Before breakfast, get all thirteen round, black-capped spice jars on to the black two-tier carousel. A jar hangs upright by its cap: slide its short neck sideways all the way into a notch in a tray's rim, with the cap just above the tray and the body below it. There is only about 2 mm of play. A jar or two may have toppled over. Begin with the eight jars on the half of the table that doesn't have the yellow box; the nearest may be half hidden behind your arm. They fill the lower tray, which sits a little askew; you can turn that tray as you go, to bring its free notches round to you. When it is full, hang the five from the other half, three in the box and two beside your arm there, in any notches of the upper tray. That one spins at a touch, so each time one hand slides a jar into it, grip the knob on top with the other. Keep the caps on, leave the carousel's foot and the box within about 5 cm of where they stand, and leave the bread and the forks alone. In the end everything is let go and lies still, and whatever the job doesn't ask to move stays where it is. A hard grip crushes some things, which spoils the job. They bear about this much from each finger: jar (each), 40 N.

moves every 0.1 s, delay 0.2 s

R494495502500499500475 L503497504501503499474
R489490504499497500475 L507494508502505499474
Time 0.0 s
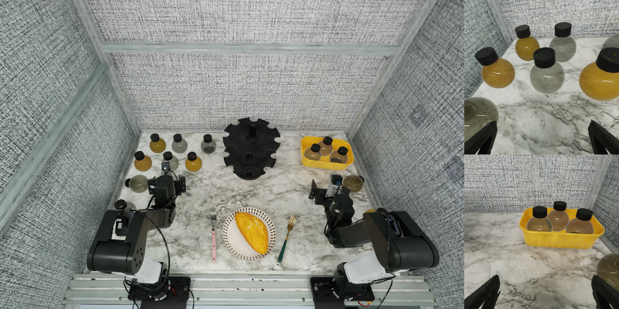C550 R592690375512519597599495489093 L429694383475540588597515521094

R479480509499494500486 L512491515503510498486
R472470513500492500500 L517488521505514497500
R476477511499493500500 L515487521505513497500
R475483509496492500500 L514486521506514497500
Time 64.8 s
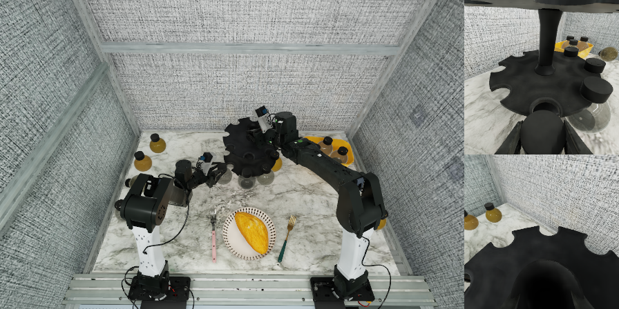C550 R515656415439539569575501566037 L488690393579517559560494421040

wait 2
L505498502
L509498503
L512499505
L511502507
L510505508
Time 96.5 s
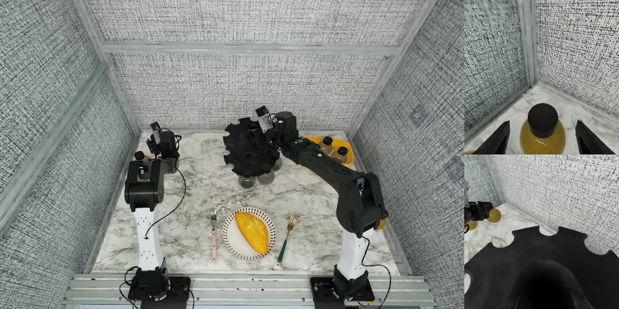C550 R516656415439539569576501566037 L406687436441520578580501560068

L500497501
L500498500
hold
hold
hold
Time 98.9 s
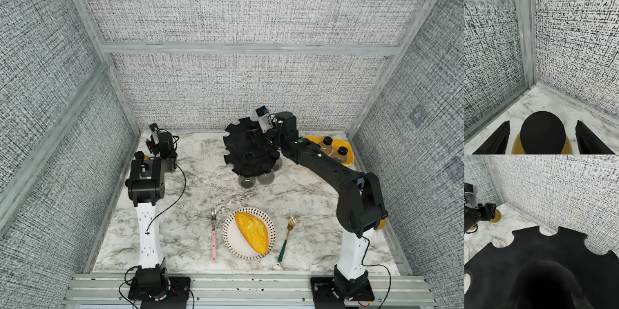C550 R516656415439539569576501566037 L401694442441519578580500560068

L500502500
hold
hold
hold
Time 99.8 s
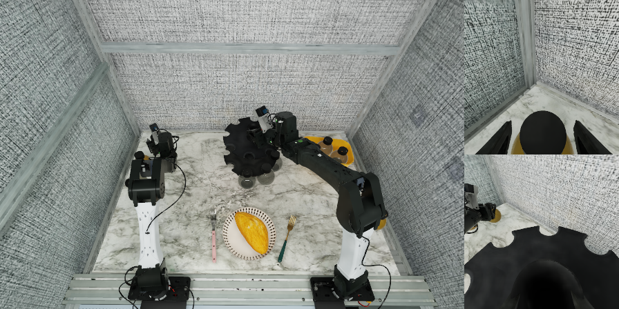C550 R516656415439539569576501566037 L401695442441519578580500560058

L500500500500500500490
L500500500500500500490
L500500500500500500490
L500500500500500500490
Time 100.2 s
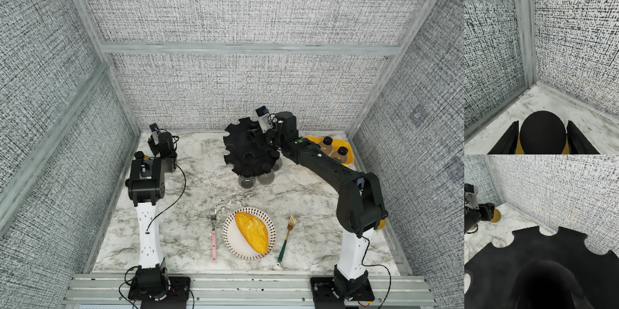C550 R516656415439539569576501566037 L401695442441519578580500560045

L500500500500500500492
L500500500500500500494
L500500500500500500495
L500500500500500500495
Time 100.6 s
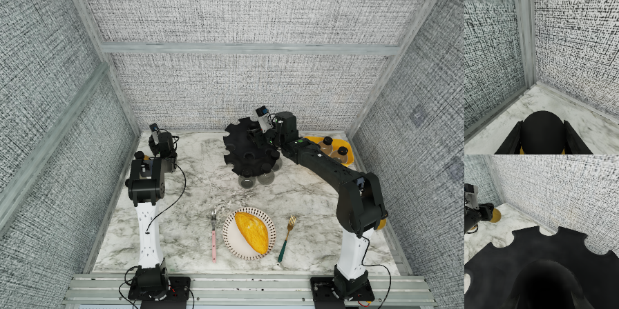C550 R516656415439539569576501566037 L401695442441519578580500560041

L503493498500502500505
L506486496500504500500
L518482488500510499500
L530479479500514499500
L531478479500514499500
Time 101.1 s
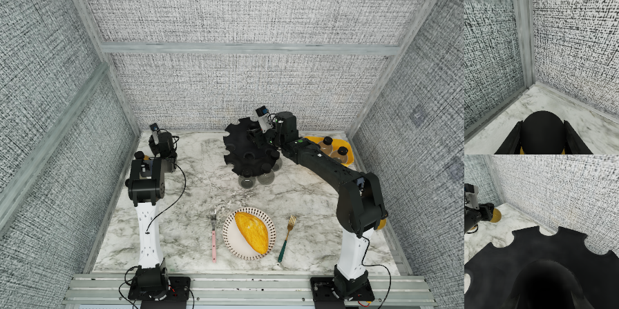C550 R516656415439539569576501566037 L402695442443519580581500558041

L536477480502517500500
L542476481504520500500
L543476480504519500500
L546474480505522499500
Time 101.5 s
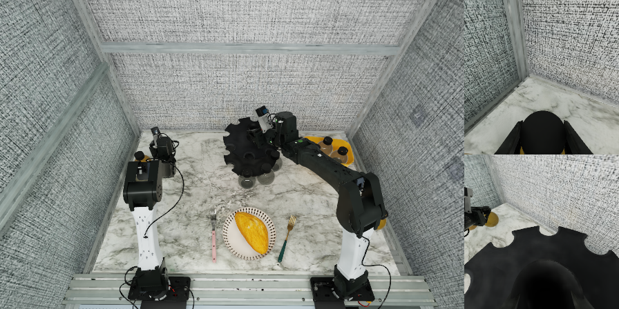C550 R516656415439539569576501566037 L410695433456524587589501545041

L548474479506524499500
L539475482506520499500
L541475482507522499500
L545475481507524499500
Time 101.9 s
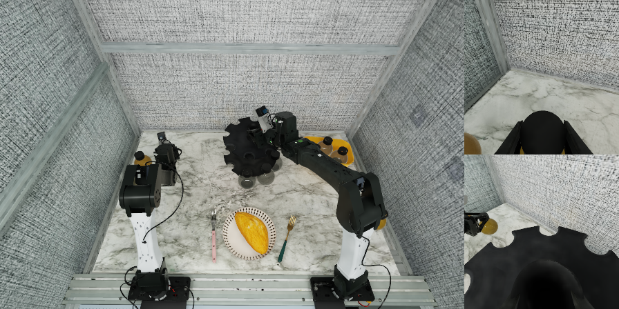C550 R516656415439539569576501566037 L420695427472526593596500529041

L538477482506520499500
L541475481506522499500
L544474479507524499500
L537477482506520500500
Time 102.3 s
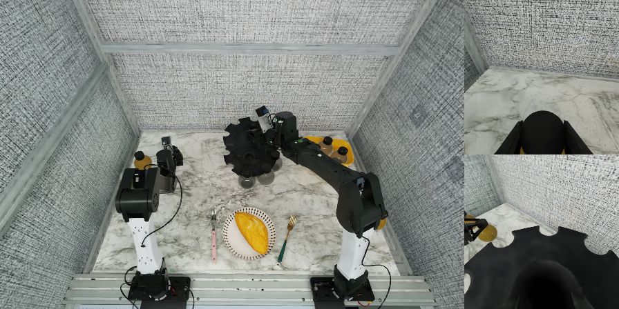C550 R516656415439539569576501566037 L430694421493525597600498508041

L540477480506522499500
L544477478506525499500
L537479480506520499500
L540477478506522499500
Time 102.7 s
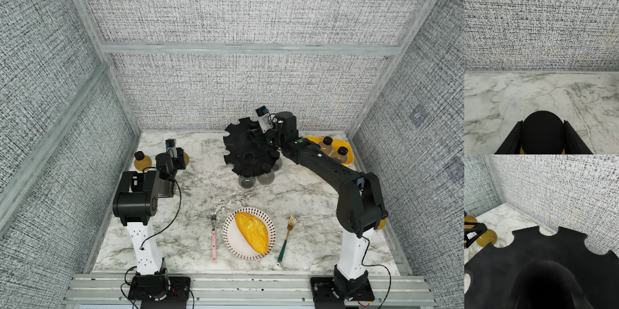C550 R516656415439539569576501566037 L439693416512524596599496489041

L543477475506524499500
L537479478505520499500
L540479476505522499500
L543480473505524499500
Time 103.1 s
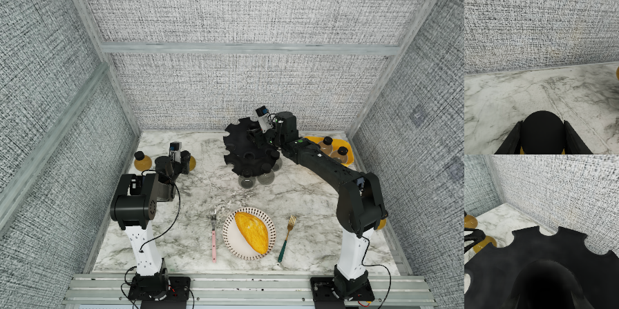C550 R516656415439539569576501566037 L447691412528523593596495472041

L537483475504520499500
L541484472504522499500
L543486470504523499500
L539487472504521499500
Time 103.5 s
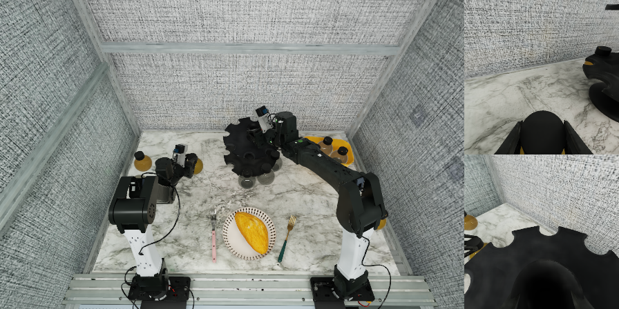C550 R516656415439539569576501566037 L457690406547521586588494453041

L541489470504521499500
L542489468504522499500
L541490467504521499500
L543491469504520499500
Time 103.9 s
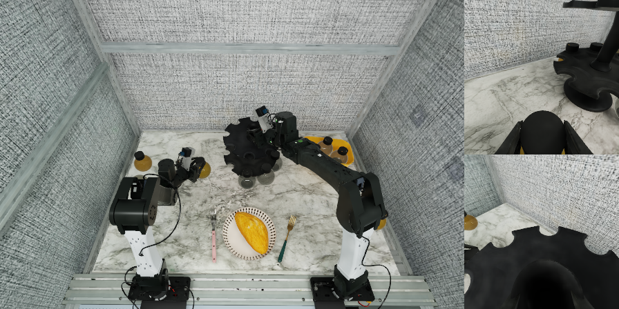C550 R516656415439539569576501566037 L466690400560521577579493440041

L542491473505518499500
L539492476504516499500
L533495479504514499500
L525498483502511499500
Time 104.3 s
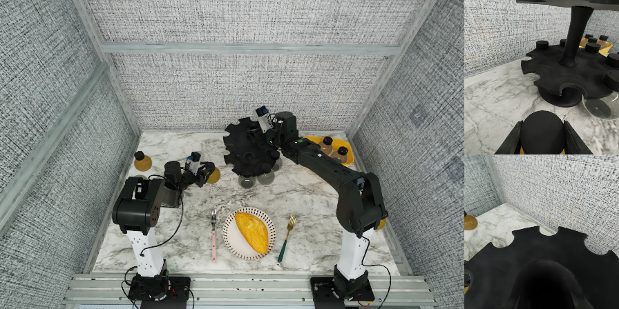C550 R516656415439539569576501566037 L478690394573519566568493427041

L520499490501507499500
L517500495501505499500
L516498499501503500500
L514495502
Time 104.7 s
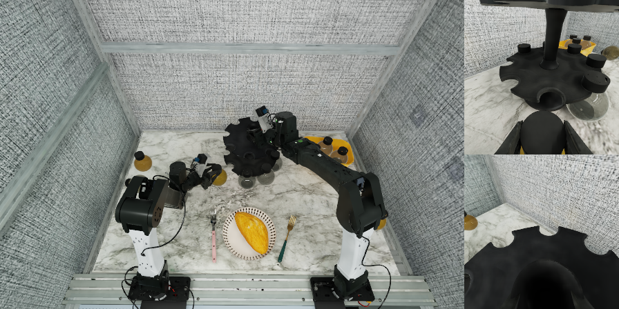C550 R516656415439539569576501566037 L483691392578518560562494422041

L512493503
L511496504
L510499504
L509500503
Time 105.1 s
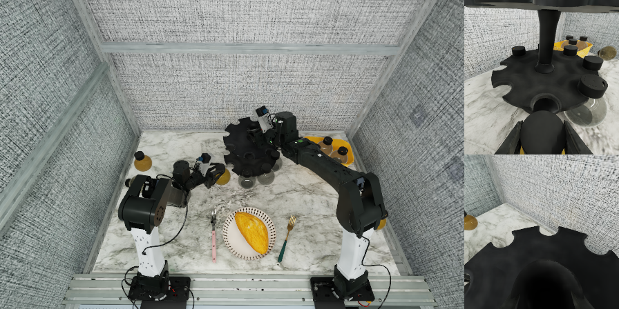C550 R516656415439539569576501566037 L487689393579517559560495420041

L506500501
L504500499
L504501498
L504501498
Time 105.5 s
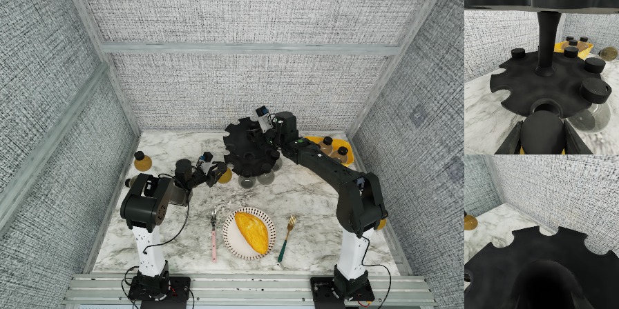C550 R516656415439539569576501566037 L488689394579517559560496420041

L504501498
L503501498
hold
hold
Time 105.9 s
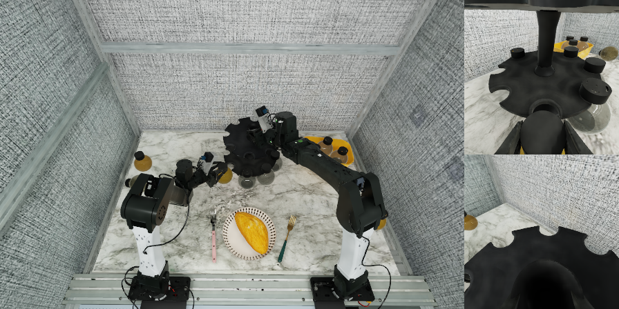C550 R516656415439539569576501566037 L489689394579517559560496420041

hold
hold
L500498499
L504498501500501499500
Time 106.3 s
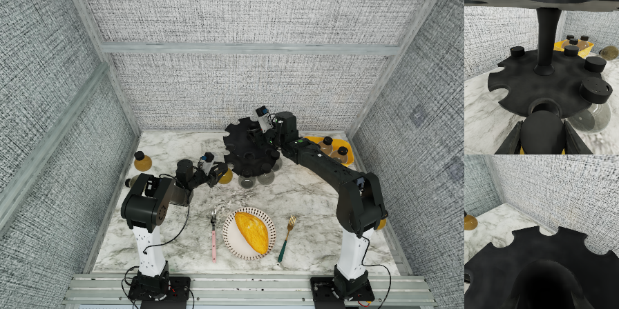C550 R516656415439539569576501566037 L489690394579518559561495421041

L508497504
L511497507
L512497510
L510502510499500500500
L510504510
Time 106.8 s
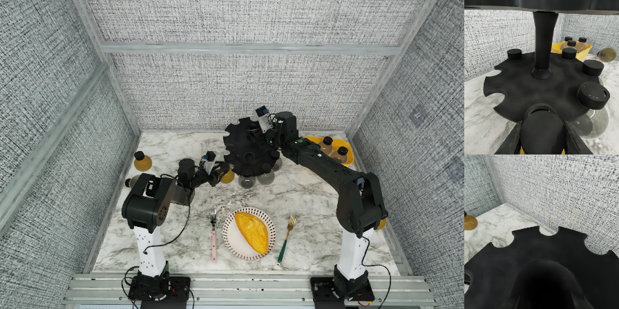C550 R516656415439539569576501566037 L492689395580517558560494420041

L509503510
L509502510
L508500506501497500500
L507500501501493500500
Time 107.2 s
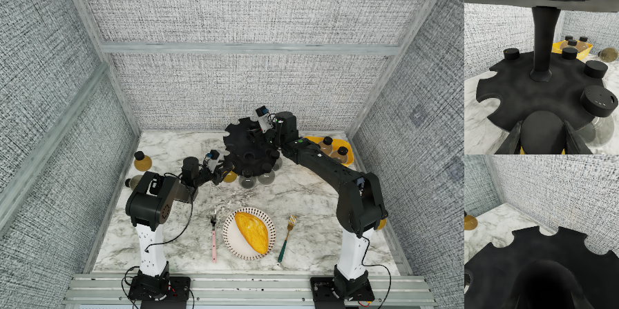C550 R516656415439539569576501566037 L495690397580518558559494420041

L508499495500487500500
L508498491500482500500
L509496488500478500500
L509497489499476500500
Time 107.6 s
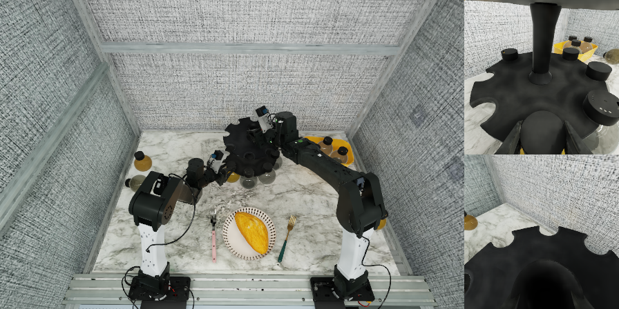C550 R516656415439539569575501566037 L499690395574519564566494425041

L507497493499474500500
L504497496499472500500
L502497498499470500500
L500497499499469501500
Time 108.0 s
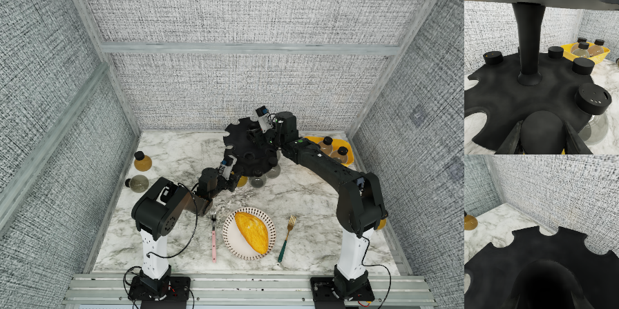C550 R516656415439539569575501566037 L507690390559520578580493441041

L494498502499476501500
L494497504499478501500
L494498506499479501500
L497497505499480501500
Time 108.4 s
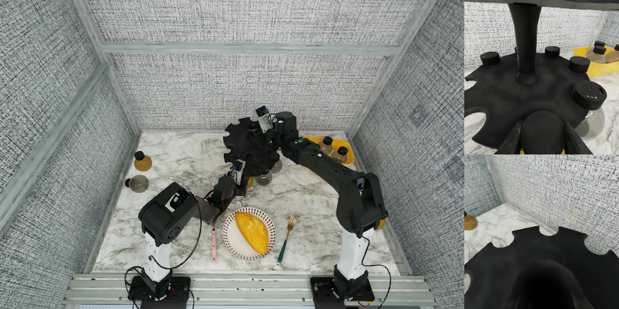C550 R516656415439539569575501566037 L511689388543521588590494458041

L498497504500485500500
L498499504500486500500
L498499506500486500500
L501499505500486500500
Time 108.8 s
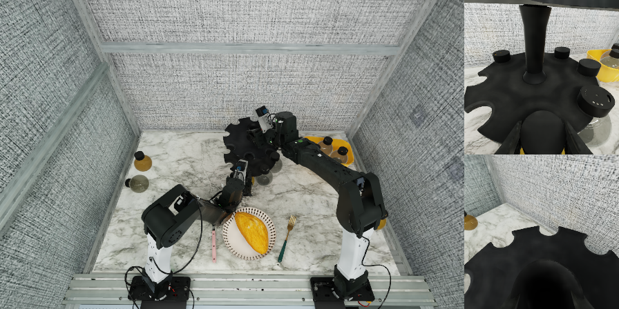C550 R516656415439539569575501566037 L512689387532522592595495469041

L504499504500487500500
L502499503500488500500
L499499504500491500500
L496500504501493499500
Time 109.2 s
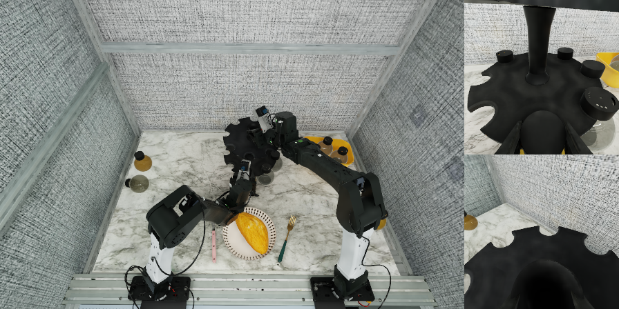C550 R516656415439539569575501566037 L514689387522523595598495479041

L495500505501495499500
L496500505501496500500
L497499504501497500500
L498499504
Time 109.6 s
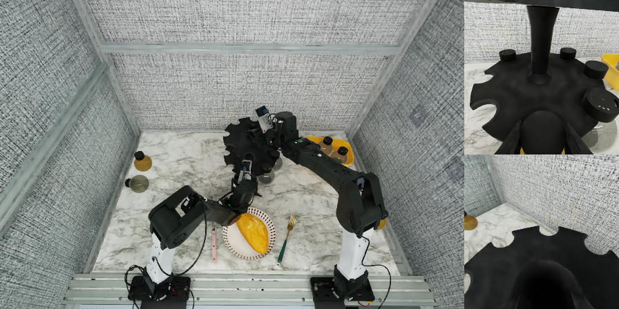C550 R516656415439539569575501566037 L513689388518523596598495482041

L498500504
L499500503
L499499502
hold
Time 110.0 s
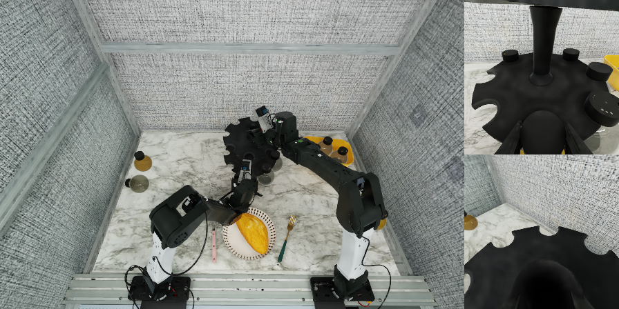C550 R516656415439539569575501566037 L513689388517523596599495484041

hold
hold
L500499500501500499528
L500499500501500499528
L499497493500499500517
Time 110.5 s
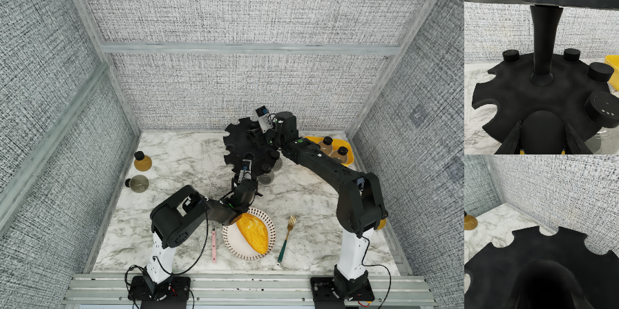C550 R516656415439539569575501566037 L513689388516522596599495484050

L497498486499498501500
L487491477499494501500
L479484469498492501500
L465479475498489501500
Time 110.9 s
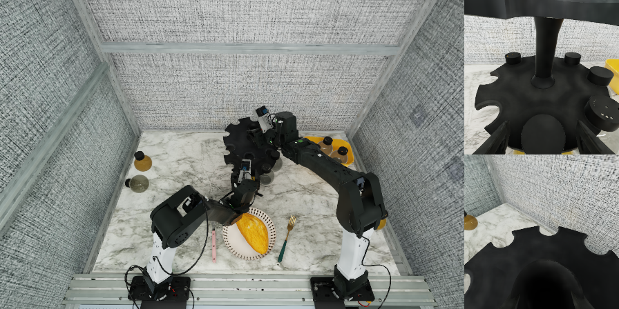C550 R516656415439539569575501566037 L512687385513521597599495487067

L455478485499487501500
L451487492498486502500
L447499498496485504500
L445505503495485505500
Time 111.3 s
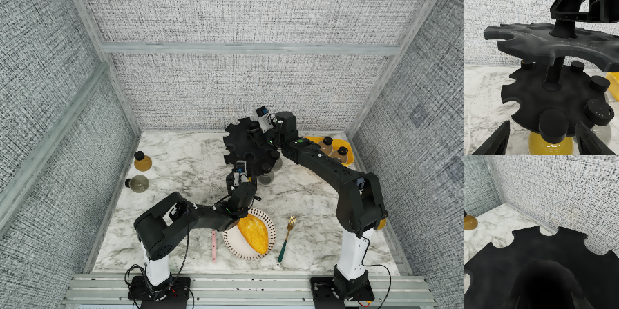C550 R516656415439539569575501566037 L505678381505519598600492496067

L444506505496484504500
L459506501496489504500
L460506501497489503500
L459506502497488503500
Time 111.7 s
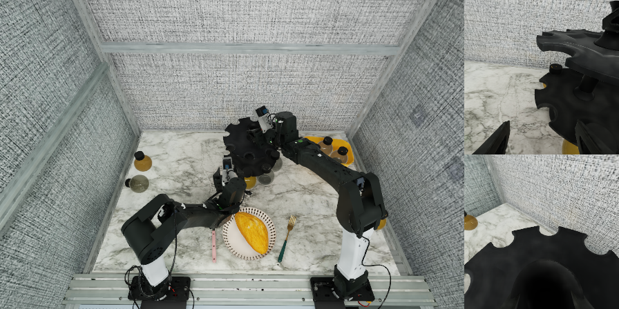C550 R516656415439539569575501566037 L489678385488520597599494513067

L450507505497485503500
L460505502497488502500
L461506501497488502500
L459507502497488502500
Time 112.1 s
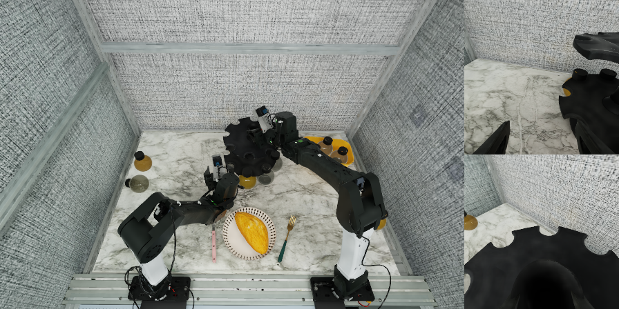C550 R516656415439539569575501566037 L479678388476520595597494525067

L451507505497485502500
L446507506497482503500
L449508506496482503500
L453509507496483503500
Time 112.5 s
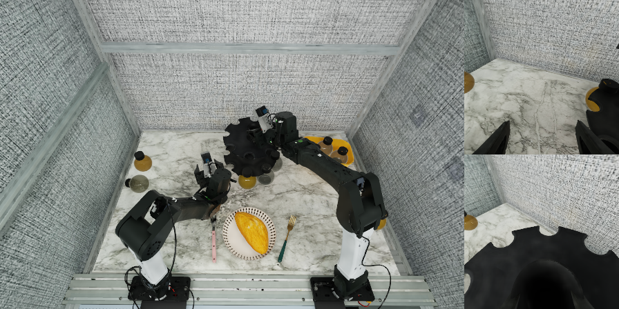C550 R516656415439539569575501566037 L464678391461520590591494541067

L454509509496483502500
L453509508496483502500
L453509508496483502500
L453509507496483503500
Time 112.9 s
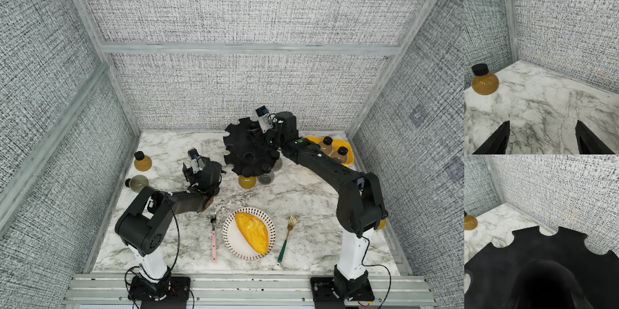C550 R516656415439539569575501566037 L450679395445519581582495557067

L453509508495483503500
L453509507495483502500
L467508503495488502500
L467508502495489502500
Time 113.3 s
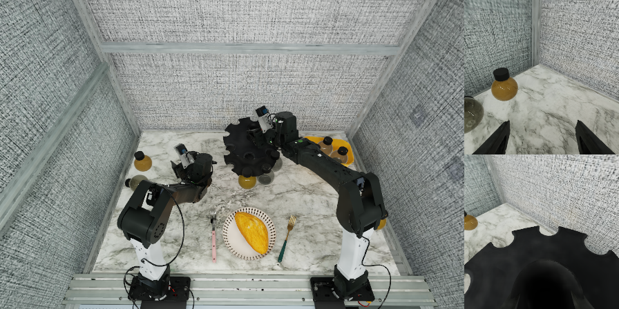C550 R516656415439539569575501566037 L436679400431519570571495570067

L465509503495488502500
L457509507495486502500
L466509504495489501500
L467510503495489501500
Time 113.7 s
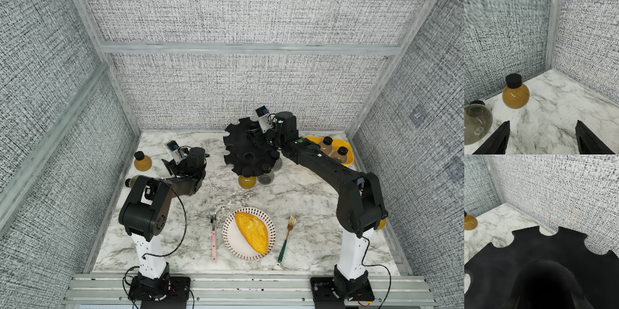C550 R516656415439539569575501566037 L425679403423518561561495579067

L466510504495489501500
L459511507495487501500
L466511502494490501500
L468512501494491501500
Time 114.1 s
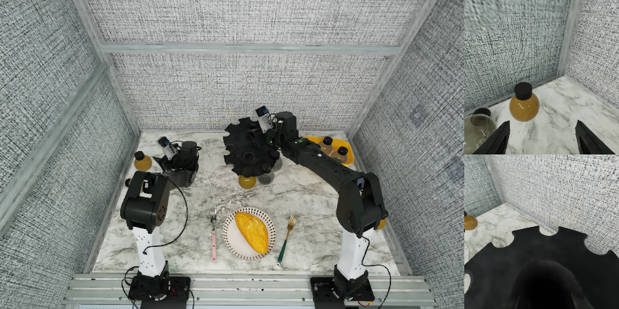C550 R516656415439539569575501566037 L414680406416518552552495585067

L473512501494493501500
L473512504494493501500
L474513503494493501500
L480511500494495501500
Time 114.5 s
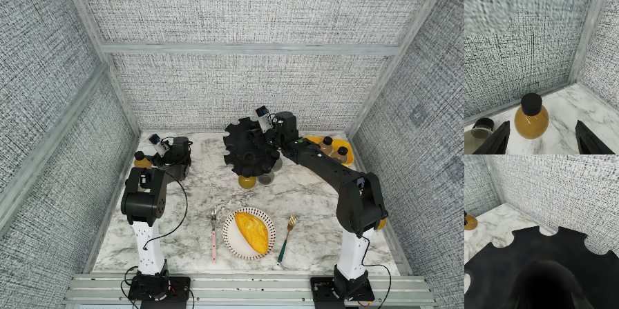C550 R516656415439539569575501566037 L406681409413518545545495589067

L486512499494496501500
L488512498494497501500
L488512499494497500500
L487512499494497500500
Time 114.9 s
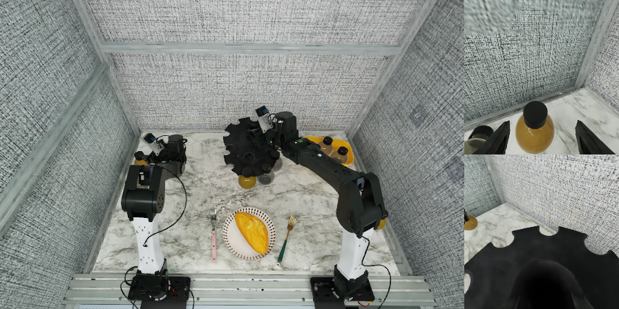C550 R516656415439539569575501566037 L402683410411518542542495591067

L488511499495497500500
L489511499495497500500
L489513498494497500500
L491511498494498500500
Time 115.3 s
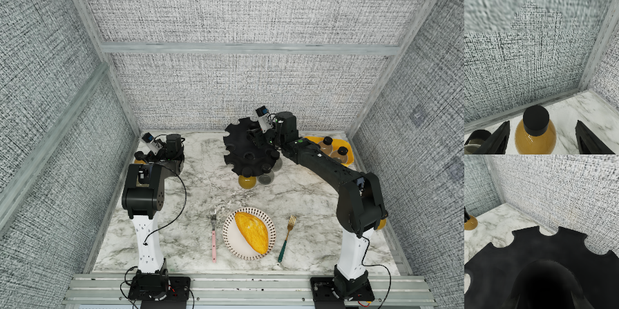C550 R516656415439539569575501566037 L399684411410518540540496592067

L493510496494498500500
L495509496495499500500
L497509496495499500500
L497509496495499500500
